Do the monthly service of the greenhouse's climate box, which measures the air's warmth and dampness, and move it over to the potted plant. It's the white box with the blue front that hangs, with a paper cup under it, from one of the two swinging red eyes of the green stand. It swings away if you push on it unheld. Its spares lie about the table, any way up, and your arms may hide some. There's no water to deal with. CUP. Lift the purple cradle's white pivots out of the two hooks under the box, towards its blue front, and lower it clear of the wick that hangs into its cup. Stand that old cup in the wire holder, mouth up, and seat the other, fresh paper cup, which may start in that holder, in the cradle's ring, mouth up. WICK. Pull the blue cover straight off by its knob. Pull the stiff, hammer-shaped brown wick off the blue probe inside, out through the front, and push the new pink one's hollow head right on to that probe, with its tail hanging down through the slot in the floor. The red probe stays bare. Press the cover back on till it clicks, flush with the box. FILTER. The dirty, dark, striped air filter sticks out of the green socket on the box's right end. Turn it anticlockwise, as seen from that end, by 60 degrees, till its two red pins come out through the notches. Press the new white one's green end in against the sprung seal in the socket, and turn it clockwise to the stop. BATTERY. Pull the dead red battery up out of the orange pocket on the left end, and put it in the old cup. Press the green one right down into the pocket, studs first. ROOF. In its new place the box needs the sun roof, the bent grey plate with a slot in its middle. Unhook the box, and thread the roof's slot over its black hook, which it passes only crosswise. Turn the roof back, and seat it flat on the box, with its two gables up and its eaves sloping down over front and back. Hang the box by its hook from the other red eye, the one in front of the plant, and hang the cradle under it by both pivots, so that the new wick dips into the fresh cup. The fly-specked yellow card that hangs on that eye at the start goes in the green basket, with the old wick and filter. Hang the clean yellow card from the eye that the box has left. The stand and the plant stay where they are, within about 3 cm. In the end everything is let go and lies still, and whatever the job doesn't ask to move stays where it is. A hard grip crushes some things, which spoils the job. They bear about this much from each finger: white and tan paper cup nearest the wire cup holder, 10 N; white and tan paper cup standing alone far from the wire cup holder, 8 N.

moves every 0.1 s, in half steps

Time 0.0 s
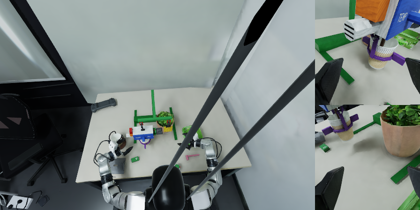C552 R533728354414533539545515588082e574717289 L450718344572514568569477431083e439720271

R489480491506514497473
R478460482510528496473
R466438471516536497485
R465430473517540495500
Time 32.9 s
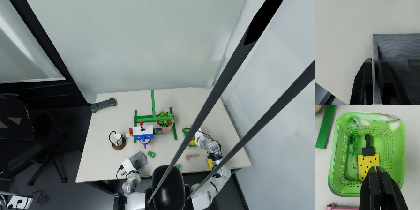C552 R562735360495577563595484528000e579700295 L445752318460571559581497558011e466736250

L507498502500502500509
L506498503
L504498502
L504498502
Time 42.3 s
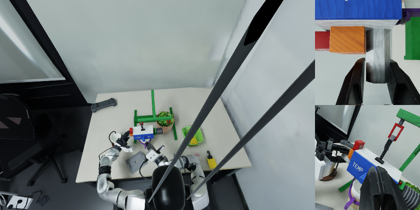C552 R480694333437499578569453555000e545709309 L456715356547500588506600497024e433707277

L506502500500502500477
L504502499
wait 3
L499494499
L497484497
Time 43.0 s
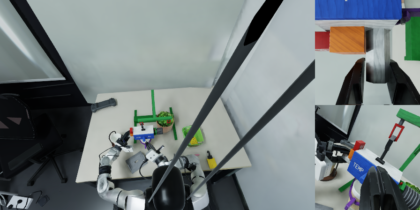C552 R480694333437499578569453555000e545709309 L456715356548500588505600497024e433707277

L496476498
L496468498
L496470501
L496472501506498495490
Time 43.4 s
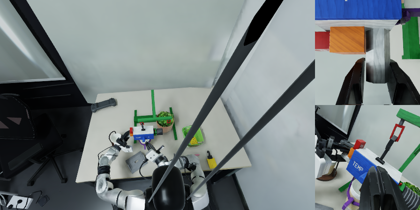C552 R480694333437499578569453555000e545709309 L456714355548504588503600494024e432706276

L497474503507498493490
L497474503509498495490
L497474503509498495490
L497474503509498495490
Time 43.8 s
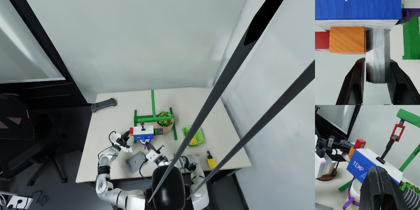C552 R480694333437499578569453555000e545709309 L456713355548503588503600495024e432706276

L497478503506498495490
L496486501
L497494500
hold
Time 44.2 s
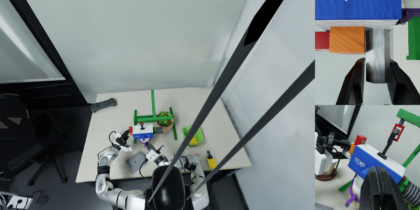C552 R480694333437499578569453555000e545709309 L456711356547501588505600497024e432705276

hold
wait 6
L500502494
L499504490
L499504490
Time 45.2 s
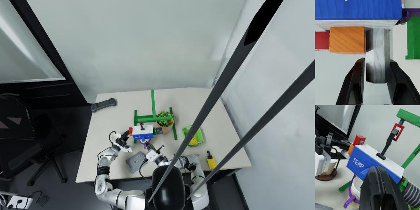C552 R480694333437499578569453555000e545709309 L455712355548501588505600496024e432705275

L501500489
L501498486
L501498489
L503496489
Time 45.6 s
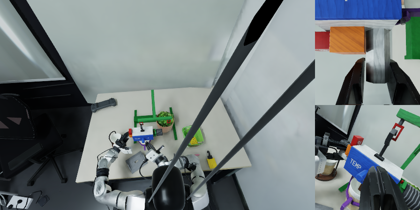C552 R480694333437499578569453555000e545709309 L456712352548501588505600496024e431705272

L502498487
L502498487
L502498487
L501498486
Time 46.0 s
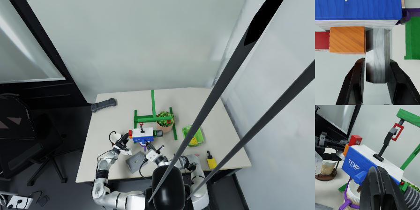C552 R480694333437499578569453555000e545709309 L456712350548501588505600496024e430704270

L501500489
L500496494
hold
hold
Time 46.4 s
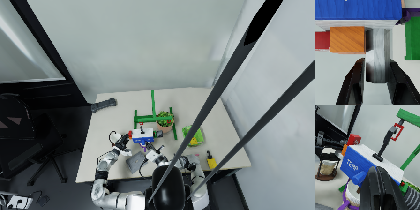C552 R480694333437499578569453555000e545709309 L456711349548500588505600497024e430703269

hold
hold
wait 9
R524480505507498502500
R546462509514498504500
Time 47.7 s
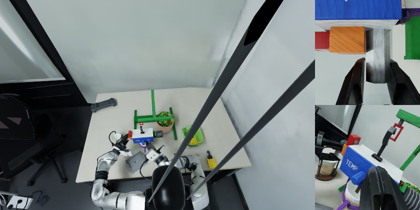C552 R480694333437499577568453556000e546709309 L456711349548500588506600497024e430703269

R562458514518498508500 L530502503
R557468513518498511500 L561500507499500501490
R550476514517500509500 L572500508
R549480512521500508500 L579500507499502501490
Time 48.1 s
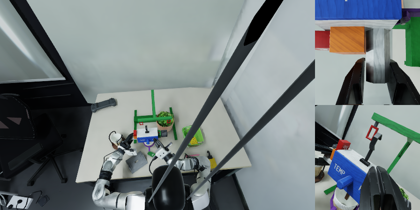C552 R492689337437489577570450550000e561708305 L464711350547501588506600496024e430705269

R556486514522500507500 L580502508
R555488513522500507500 L579502507498504504490
R558488507524498505500 L579502507500504506490
R563488507525496504500 L576504507
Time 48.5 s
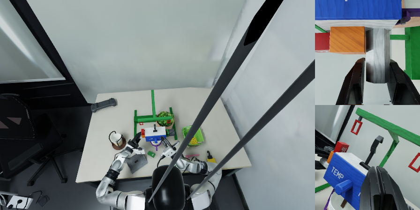C552 R503690340439481577572447544000e573709297 L476711352548502588505600495024e433709272

R568490509527498503500 L578504505
R542482505522498504500 L555502501
R535484503518498505500 L544500501
R535490506514500504500e523484471 L540500502
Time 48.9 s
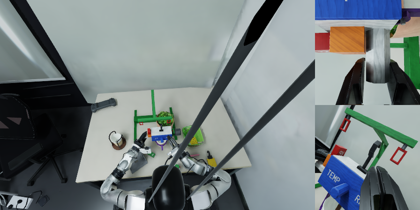C552 R512690341439472574573444539000e581708287 L485712353547503588505600494024e435713276

R541496509513500502500e523482471 L547498501500504503490
R531494507513500502500 L541498501
R525496504510500502500 L534498499
R522494504510500502500 L531496499
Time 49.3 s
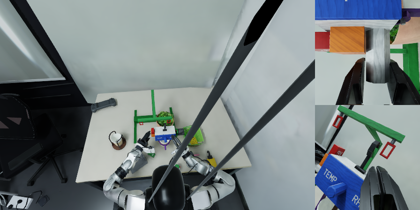C552 R517690342439467572574443536000e584706283 L490712353548504588504600493024e438715279

R520496504508500500500 L530496497
R520496504506500500500 L528494499504504504490
R520496504506502500500 L528494499504504504490
R520496504 L527494497504504502490
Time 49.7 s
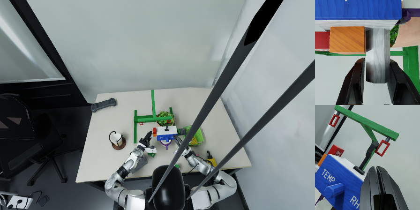C552 R520690343440465571574442534000e585706282 L492712354548505588503600493024e439715280

R513496502 L523494495
R507496502 L517494495
R504498502 L516494497
R504498502 L516492497
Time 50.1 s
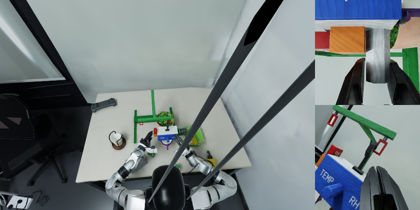C552 R521690343440464571574442534000e585706281 L493712354548505588504600493024e439716280

R503496500 L514492495
L513492496
L510494496
L507496499
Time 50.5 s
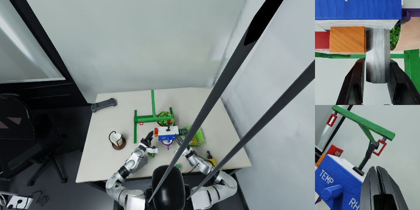C552 R521690343440464571574442533000e585705281 L494712353548504587503600494024e440716281

L504498499
hold
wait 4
L500500508
L499500517
